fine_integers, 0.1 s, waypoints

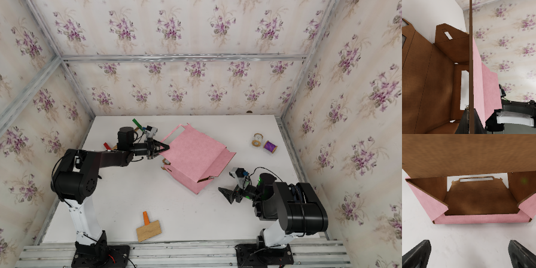R 267 -179 78, 55 79 -26, 81 -59 -7, 91. L 410 86 137, 20 -96 -20, -17 -23 96, 3. Camera -141 -57 885, 65 -1 -76, -1 -100 1
26723,-17896,7807,-19019,-9029,-13997,9107,40980,8636,13675,17784,-90,3115,287

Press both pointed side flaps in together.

27959,-18302,9679,-18832,-9067,-15219,9175,40585,9042,11480,18246,513,2640,0
